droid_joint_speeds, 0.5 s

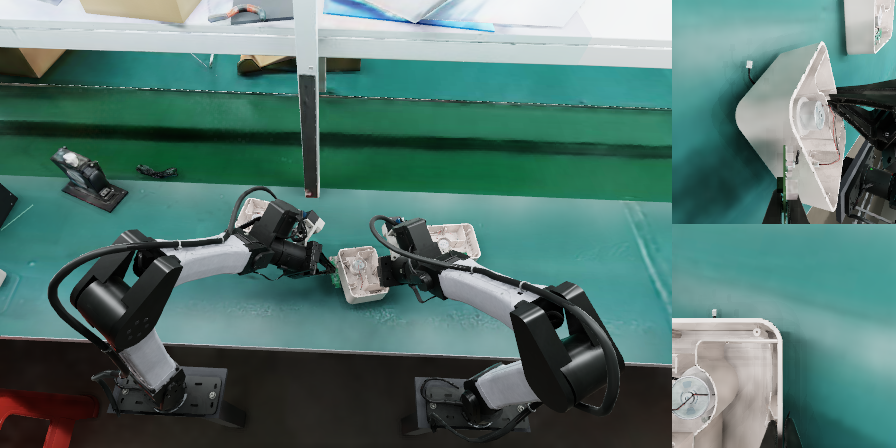R joints 29 87 40 -13 -8 18, 283 -125 41, 37 37 -85, 28 -92 -27, 3. L joints -35 101 50 -3 38 -40, 267 -2 65, 4 -77 -63, -15 -63 76, 2. Camera -100 -19 884, 51 1 -86, 4 -100 1

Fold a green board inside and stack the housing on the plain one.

[0.14, 0.05, 0.08, -0.10, 0.25, 0.01, 1.00, -0.09, 0.14, 0.47, -0.77, -0.20, -0.28, 1.00]
